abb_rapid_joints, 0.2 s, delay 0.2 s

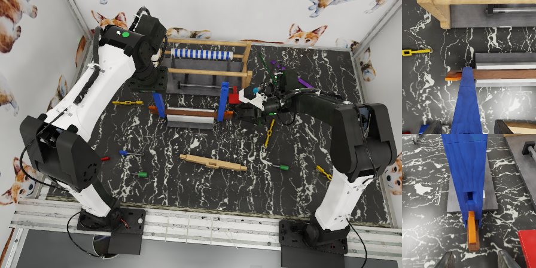R joints 17 119 73 -21 -57 -64, 379 -68 67, 0 87 -50, 100 -1 -1, 39. L joints -18 101 99 -73 -3 -17, 367 202 194, 24 -1 -97, 1 -100 1, 49. Camera -33 35 801, 40 3 -92, 8 -100 1
T_ROB_R: MoveAbsJ [17.1,118.6,72.7,-21.5,-57.2,-63.6], vmax, fine, tool0;
T_ROB_R: g_MoveTo 38.5;
T_ROB_L: MoveAbsJ [-18.5,101.4,98.5,-72.9,-2.6,-16.9], vmax, fine, tool0;
T_ROB_L: g_MoveTo 48.5;

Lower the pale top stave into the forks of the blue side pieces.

T_ROB_R: MoveAbsJ [14.7,103.3,54.9,-15.9,-56.6,-62.7], vmax, fine, tool0;
T_ROB_R: g_MoveTo 44.2;
T_ROB_L: MoveAbsJ [-18.7,101.2,107.1,-80.9,-3.5,-17.0], vmax, fine, tool0;
T_ROB_L: g_MoveTo 49.7;
